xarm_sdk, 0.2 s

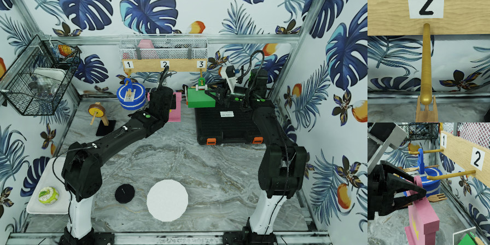R 485 -162 343, 34 94 -8, 94 -34 2, 35. L 528 23 290, 97 1 -26, 0 -100 -1, 31. Camera -127 -58 898, 63 0 -78, -1 -100 0
right.set_servo_cartesian([485.2, -162.4, 342.9, 168.9, -85.3, 81.2])
right.set_gripper_position(319)
left.set_servo_cartesian([527.5, 22.6, 289.8, -178.2, -75.1, -1.5])
left.set_gripper_position(279)

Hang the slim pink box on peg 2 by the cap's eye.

right.set_servo_cartesian([485.2, -162.4, 342.9, 169.4, -85.3, 80.8])
right.set_gripper_position(329)
left.set_servo_cartesian([538.3, 22.2, 298.0, -179.0, -75.4, -1.6])
left.set_gripper_position(217)
